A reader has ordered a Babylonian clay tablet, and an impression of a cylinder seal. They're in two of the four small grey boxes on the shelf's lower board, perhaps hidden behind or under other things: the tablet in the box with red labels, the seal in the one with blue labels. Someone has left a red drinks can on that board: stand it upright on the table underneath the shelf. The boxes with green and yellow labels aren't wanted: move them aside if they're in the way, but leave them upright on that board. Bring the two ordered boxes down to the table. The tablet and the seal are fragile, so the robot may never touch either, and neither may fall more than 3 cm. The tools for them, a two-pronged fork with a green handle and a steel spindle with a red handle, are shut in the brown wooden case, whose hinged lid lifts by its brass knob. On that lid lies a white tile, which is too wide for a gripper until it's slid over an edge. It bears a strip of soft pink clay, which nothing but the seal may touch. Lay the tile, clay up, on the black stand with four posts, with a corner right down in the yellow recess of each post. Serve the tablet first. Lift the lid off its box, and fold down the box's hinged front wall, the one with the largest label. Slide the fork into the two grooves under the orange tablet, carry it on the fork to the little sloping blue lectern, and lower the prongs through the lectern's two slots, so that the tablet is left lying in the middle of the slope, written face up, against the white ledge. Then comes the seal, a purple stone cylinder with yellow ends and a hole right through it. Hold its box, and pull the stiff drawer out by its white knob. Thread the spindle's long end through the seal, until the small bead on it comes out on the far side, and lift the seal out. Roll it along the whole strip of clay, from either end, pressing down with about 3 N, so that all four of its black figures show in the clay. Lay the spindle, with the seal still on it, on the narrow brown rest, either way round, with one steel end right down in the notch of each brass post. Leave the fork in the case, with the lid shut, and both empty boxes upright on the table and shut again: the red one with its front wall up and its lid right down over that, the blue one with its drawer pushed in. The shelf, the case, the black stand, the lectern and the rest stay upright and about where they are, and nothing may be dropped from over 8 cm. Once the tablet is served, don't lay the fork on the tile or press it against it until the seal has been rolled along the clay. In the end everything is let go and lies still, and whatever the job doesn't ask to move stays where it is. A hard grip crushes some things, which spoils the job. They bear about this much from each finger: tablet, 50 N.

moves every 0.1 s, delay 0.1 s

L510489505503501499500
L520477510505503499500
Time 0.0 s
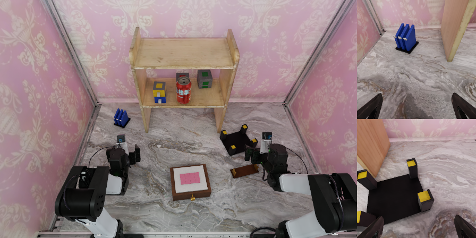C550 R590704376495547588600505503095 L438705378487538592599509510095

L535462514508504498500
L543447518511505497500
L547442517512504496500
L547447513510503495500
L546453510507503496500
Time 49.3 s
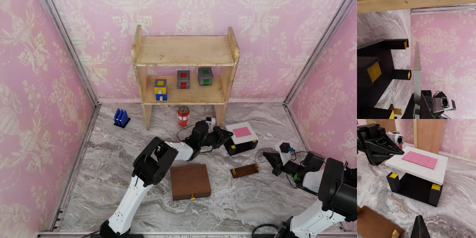C550 R597702366437527572576502565001 L564698389593515532516401500007

L495510499
L495509499
L495510499
L495510499
L495509500
L496505501
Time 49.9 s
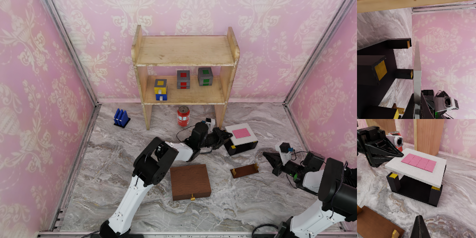C550 R597702366437527572576502565001 L563699388593516532517402500007

L497502501
L499501501
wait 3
L500501499
L500503498500499501494
L501502497
L502502496
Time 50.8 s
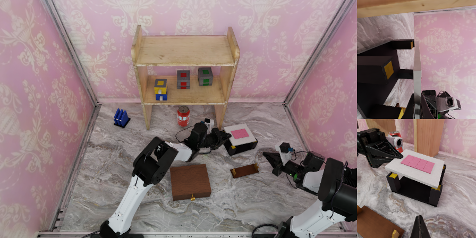C550 R597702366437527572576502565001 L562701388593518533519402500007

L502499497
L501499498
L501499498
L501499498
L501499498
L501499498
L501499498
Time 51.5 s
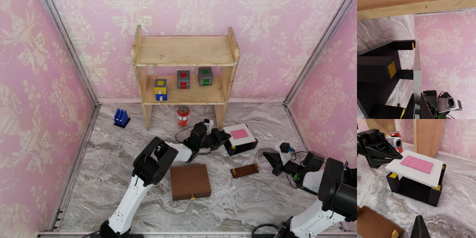C550 R597703366437527572576502565001 L562701388593517534519402499007

hold
hold
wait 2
L502499497
L503499495
L503499494
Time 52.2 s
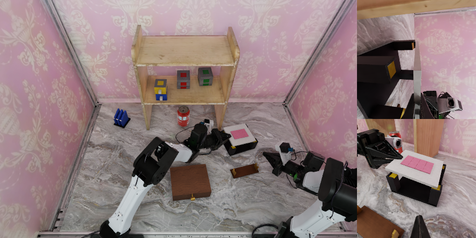C550 R597703366437527572576502565001 L562701388592517534519402499007

L503499493
L503499494
L503499495
L502499496
L501499496
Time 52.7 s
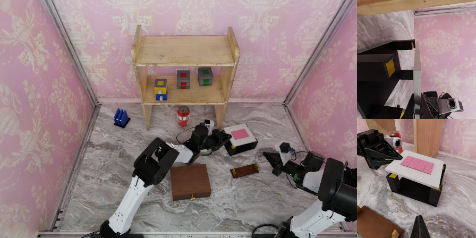C550 R597703366437527572576502565001 L563701388592517536519402499007

L501499496
L501499496
L501500497
L501500497
L501500497
L501500497
L501500497
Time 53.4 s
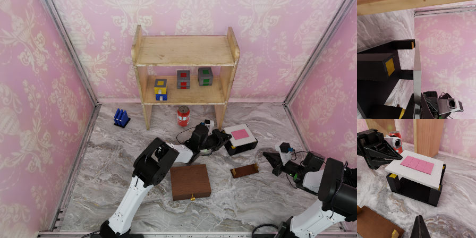C550 R597703366437527572576502565001 L563701388592518536519402499007

L501500498
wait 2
L501501500500502500494
L500502501
L501503501
L501504501499502500494
L501505502498502500494
L501506503496502499494
L501507503495502499494
L501507503494502498494
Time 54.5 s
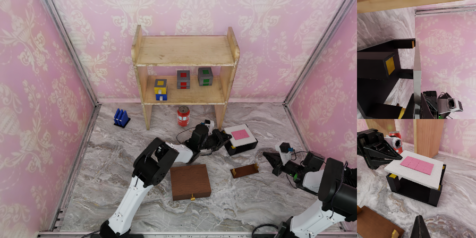C550 R597703366437527572576502565001 L563701387592519535519402502007

L502506503496502498494
L502505504497502499494
L502505504
L502504504
L502504504
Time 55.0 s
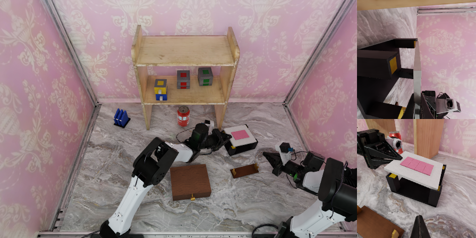C550 R597703366437527572576502565001 L563701387592520533519402505007

L502504504
L501504504
L501504503
L500504502
L500503502
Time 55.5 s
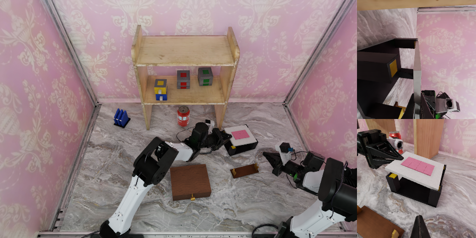C550 R597703366437527572576502565001 L563701388593519531518402506007

L500503501
L500502501
L499502501
L499502501
L499502501
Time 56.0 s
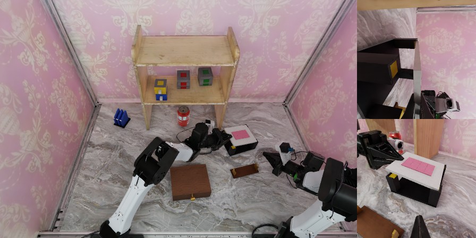C550 R597703366437527572576502565001 L563702388593518531518402505007

L499502501
L499502501
hold
L499502501
L499502501
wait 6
L501502501
L502502501
L503502502
L504502502
L503502502
L502502501
L501501501
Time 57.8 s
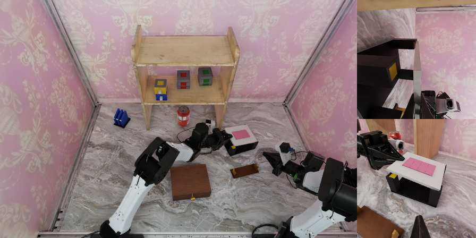C550 R597703366437527572576502565001 L564702388593517531517402504007

L501501501
L501502501
L501501501
hold
hold
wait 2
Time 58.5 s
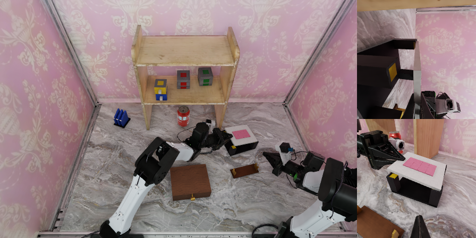C550 R597703366437527572576502565001 L564702389593518531517402504007

hold
hold
L500502500
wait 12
L500501499500500500527
L500502499500500500527
L500499500500501499520
L500490500503502497500
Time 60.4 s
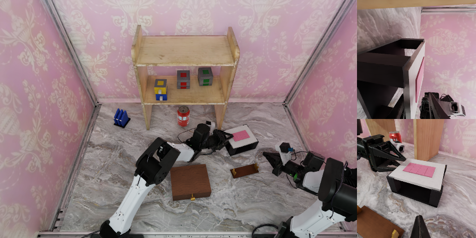C550 R597703366437527572576502565001 L564706388592522532521403508033

L499485501503502496500
L499485502504501496500
L500489501503501497500
L502493500503501497500
L502497500
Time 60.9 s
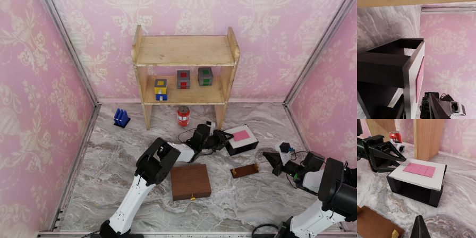C550 R597702366437527572576502565001 L564705388593520532519402506033

L501501500
L500505501
L501505501
L501505500
L501504500
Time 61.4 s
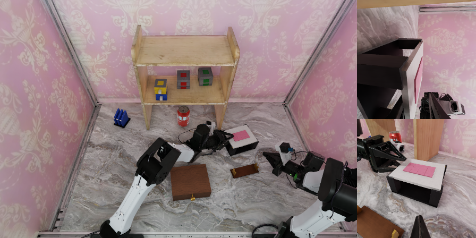C550 R597702366437527572576502565001 L565705388593519532518402505033

L500502500
hold
L500502500
L501503500
L501503500
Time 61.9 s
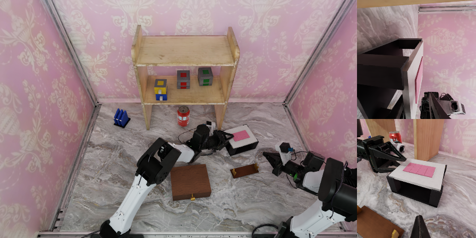C550 R597702366437527572576502565001 L565705388593518532518402505033

hold
hold
L500496501
L500497501
hold
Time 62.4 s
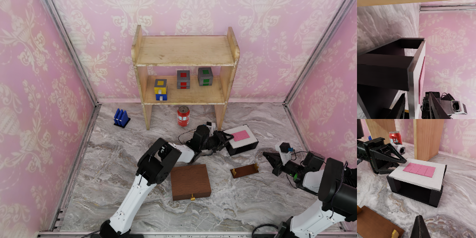C550 R597702366437527572576502565001 L565706388593519531518402505033

hold
R490499494497502498540 L490499500
R481499488494504497540 L481499499
R470498481491506496529 L477493499
R464501477487508497509 L477482500
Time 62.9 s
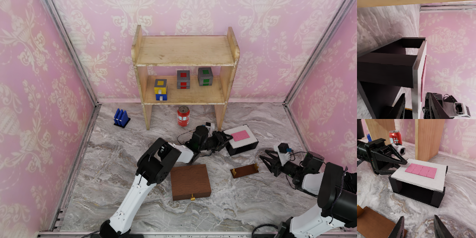C550 R594701364439530573577500564042 L563708388593519531518402506033

R470506480485509498505 L483467500
R473509480483511498500 L487457499
R474513478481513498500 L490454497502500501500
R472514475480513498500 L491457495
R473515474479514498500 L478467492502499507500
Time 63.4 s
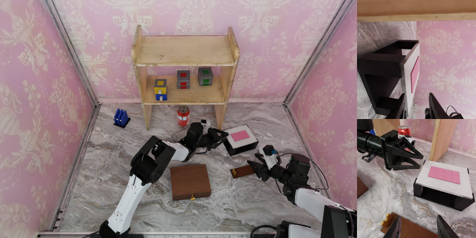C550 R576696355444540573580500561049 L558698389593518531517402504033

R475517475478516497500 L465478489503498512500
R477519474477517496500 L456487487503497515500
R479517475478518495500 L452489488504496517500
R481512478480519493500 L452491487504496517500
R482505482483519493500 L453493486505496518500
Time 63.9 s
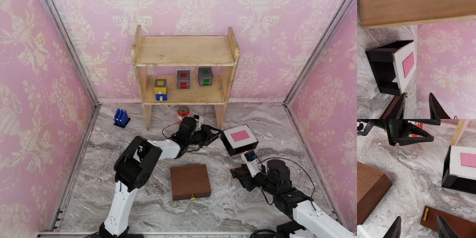C550 R561698344451556566583508555049 L546692385590527534529404501033

R482502483485520493500 L452495485505496519500
R482502483485520492500 L450497485504496519500
R482502483486520492500 L449498484504496519500
R483502483486519492500 L448498484504496519500
R483501483488519492500 L448499483504496520500
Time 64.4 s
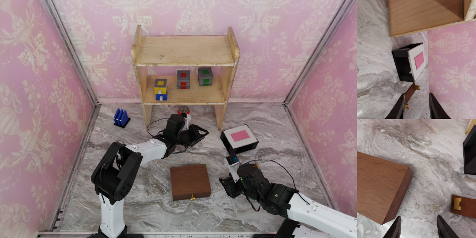C550 R545698334464573557590510543049 L527687381581542541548412496033

R483498483489518493500 L449500482503496520500
R481497483490516493500 L449501481503496520500
R481499482490516492500 L447503480503496521500
R482500481490514492500 L447504480502496521500
R480500480490514492500 L447504480502495521500
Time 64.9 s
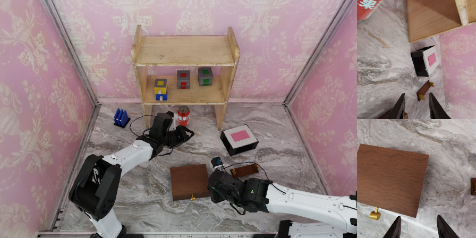C550 R532696326476583549595510531049 L510683377569553548564424492033

R480499479490513491500 L447504479502496521500
R479499478490512491500 L447505478502496520500
R481501479490512490500 L446504478502496520500
R484503479490511490500 L446504477502496521500
R485505479490510490500 L448504477501496521500
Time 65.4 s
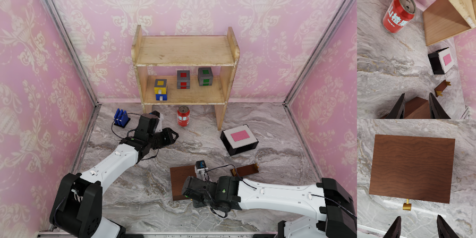C550 R520694319484590541598508520049 L495680374557561555577437491033

R491511484492507491500 L448505476501496521500
R498516490494505492500 L447506476501496521500
R502519496496504493500 L447507476500496521500
R503514498497503494500 L447505476500496521500
R503509499499502495500 L448505475500497520500
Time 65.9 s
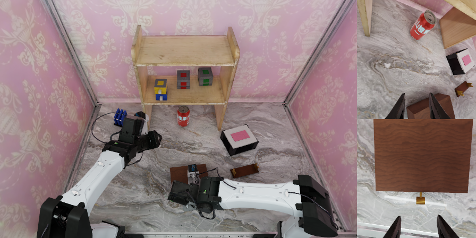C550 R514698315492594534599504512049 L475676369539567563589456492033

R503504499500501496500 L449506474500497520500
R503503500500501497500 L449506474500497520500
R503503500500501496500 L450505475500497520500
R503503500500501496500 L451505475500497520500
R503503500500500497500 L466507479498498515500
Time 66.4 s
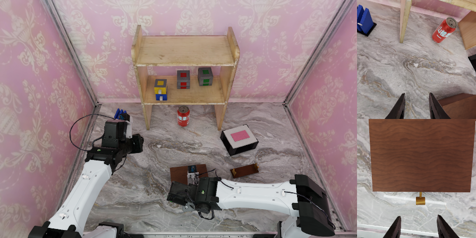C550 R514699314493594533599504511049 L458674365523569569596473495033

R504502500 L471508480498499514500
R503501500 L473508481498499513500
R503501500 L471507481498498512500
L474506481498498511500
L480506483498499509500
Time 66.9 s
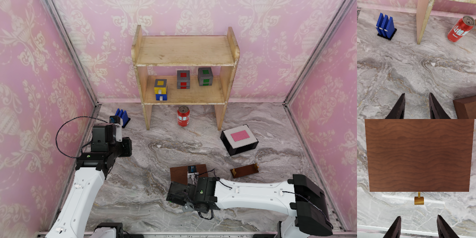C550 R515699314495594533599502511049 L446672362510569572599488497033

L483508484497499508500
L486509485497499507500
L487508485497499506500
L487508485497499505500
L487508485497498505500
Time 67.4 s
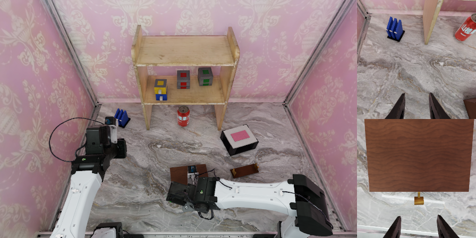C550 R515699314495594533599502511049 L441671361506568573600495497033

L488508486497498505500
L492509487497499504500
L494509487497499503500
L496509488496499502500
L497509488497499502500
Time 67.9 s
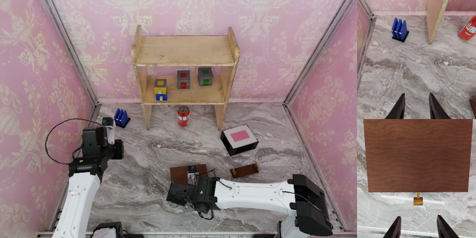C550 R515699314495594533599501511049 L439671360503568573600498497033

L497508489497499502500
L497508489497499502500
L497507491497499501500
L498505494
L499504497
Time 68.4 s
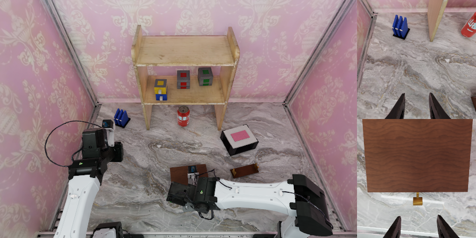C550 R515700314496594533599501511049 L439672358502569572600499498033

L500502498
hold
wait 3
R499502501
R499504501
R500507502
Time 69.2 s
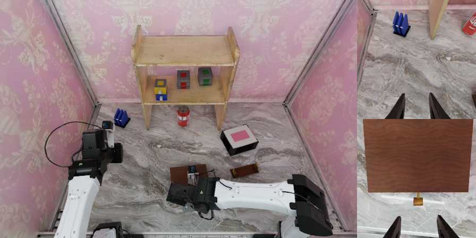C550 R515700315495594533599501511049 L438673357502570571600499498033

R500509502
R500511503
R499511504
R498512505
R498513506
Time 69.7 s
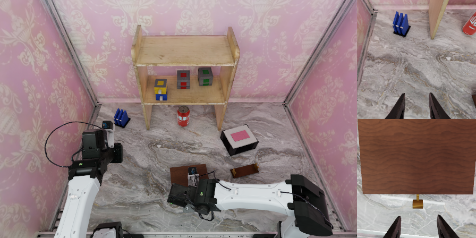C550 R515702314495594533599502512049 L438673357502570571600499498033

R499514506
R499513506
R499510506
R499509506
R499510506
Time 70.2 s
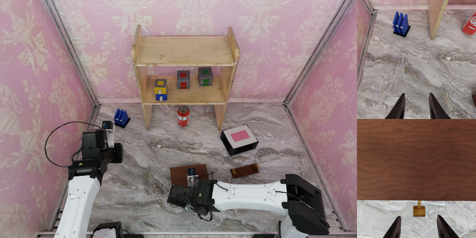C550 R515706315494594533599502512049 L438673357502570571600499498033

R500509505
R500509504
R500509504
R500507504
R501506504
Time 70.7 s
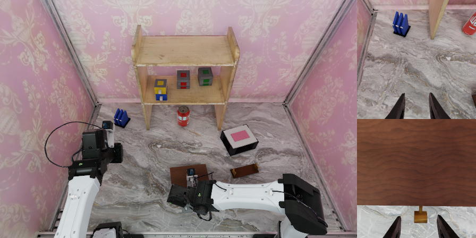C550 R514708316494594534599502512049 L438673357502570571600499498033

R501505503
R501505503
R502505503
R502505503
R501504502
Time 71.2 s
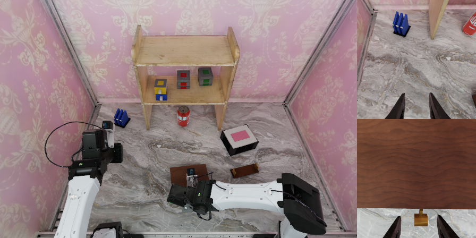C550 R514709317494594534599502512049 L438673357502570571600499498033

R500502500
hold
hold
hold
R499499499500500500461
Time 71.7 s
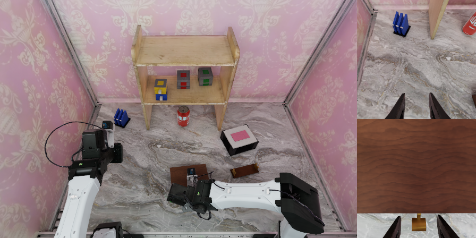C550 R515710317495594534599501511049 L438673357502570571600499498033

R499499499500500500461
R499499499500500500479
R500499500500500500495
R500499500500500500495
R500499500500500500495
R500499500500500500504
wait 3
R500491500501500500500
R500483501503500500500
R500469504505500500500
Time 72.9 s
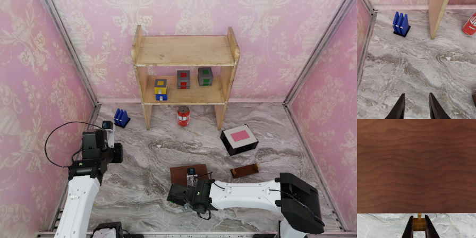C550 R515709317496594533599501511016 L438673357502570571600499498033

R500457508507500501500
R499446515510500502500
R499439521513499503500
R498439530514499503500
R496441535514499503500
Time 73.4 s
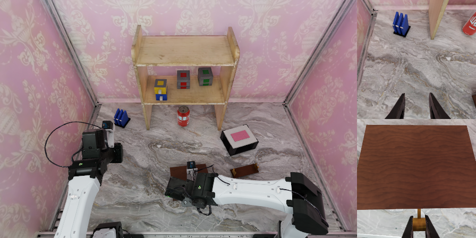C550 R514694320497592538599499510016 L438673357502570571600499498033

R495447542514498503500
R494451547515498503500
R493460549515498503500
R493468550514498502500
R494479538511499501500
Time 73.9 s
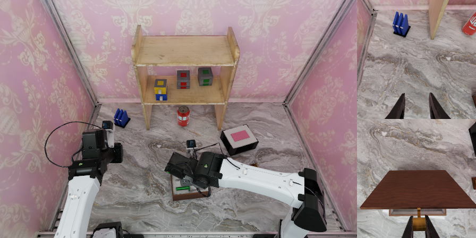C550 R513678336493586550599501511016 L438673357502570571600499498033

R493484538510499501500
R493488538509499501500
R493489538509499501500
R493493535509499501500
R493496529507499501500
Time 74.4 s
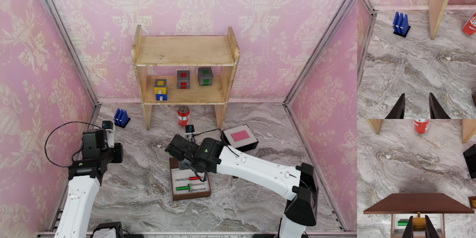C550 R511674349492582557599502511016 L438673357502570571600499498033

R493497525506499500500
R494498521505499500500
R494499518505499500500
R495499515505499501500
R495499514504499500500
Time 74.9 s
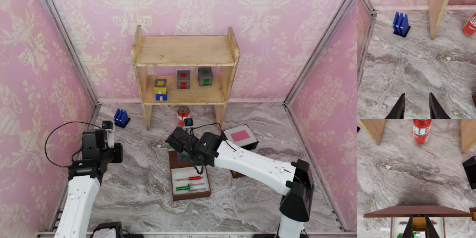C550 R510673355492580560599501511016 L438673357502570571600499498033

R494500514504499500500
R494500514504499501500
R494500512504499501500
R495499509504499501500
R495499506503499500500
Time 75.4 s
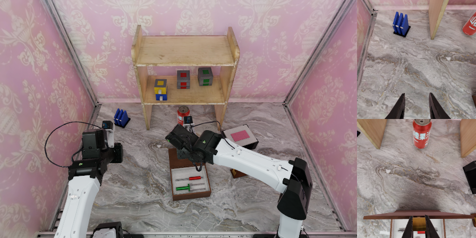C550 R510674358492578562599501511016 L438673357502570571600499498033

R495499505503499500500
R496499505503499500500
R496499505503499500500
R497499505
R497498503
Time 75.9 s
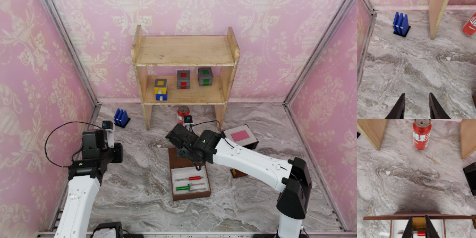C550 R510674360492578562599501511016 L438673357502570571600499498033

R497498502
R498498501
R498498500
R499498500
hold
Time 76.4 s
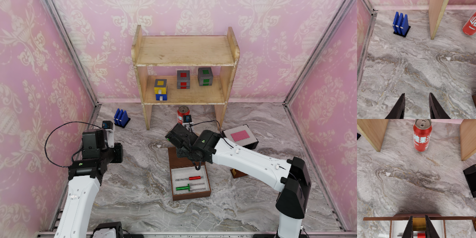C550 R510674360492577563599501511016 L438673357502570571600499498033

hold
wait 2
R500499499500500501534 L500500500500500500540
R500499499500500501534 L500500500500500500540
R500499499500500501520 L500500500500500500535
R502501499 L500500500500500500515
